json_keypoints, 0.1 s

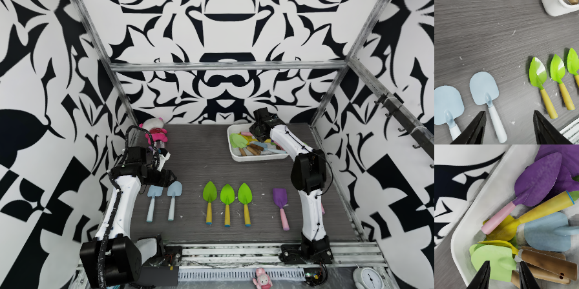R 561 -160 130, 58 1 -82, -60 -67 -44, 34. L 269 264 178, 39 -41 -83, -33 -90 29, 55. Camera -118 63 895, 62 -1 -78, -1 -100 0
{"right": {"points": [491.7, -161.1, 227.5, 577.2, -141.6, 141.3, 544.8, -177.6, 117.7]}, "left": {"points": [222.5, 313.6, 276.8, 256.5, 230.6, 188.7, 281.2, 298.3, 166.6]}}

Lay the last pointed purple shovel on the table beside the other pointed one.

{"right": {"points": [512.1, -172.6, 215.5, 606.7, -168.9, 137.0, 565.7, -183.6, 105.4]}, "left": {"points": [222.4, 313.6, 276.9, 256.5, 230.6, 188.7, 281.3, 298.5, 166.7]}}
